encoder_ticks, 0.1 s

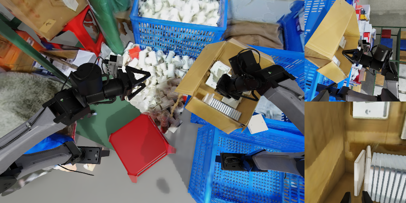R joints 24 89 79 -63 -3 54, 303 -248 170, 22 17 -96, -46 -85 -26, 15. L joints -45 73 66 -12 18 -84, 263 72 334, 43 -85 -32, 13 -29 95, 65. Camera 37 25 803, 31 3 -95, 4 -100 -2
2323,3066,2945,1336,2011,2658,15,1540,2877,2801,1913,2254,1094,65

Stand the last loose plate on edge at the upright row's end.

2318,3025,2964,1322,1997,2652,15,1540,2877,2801,1913,2254,1094,66
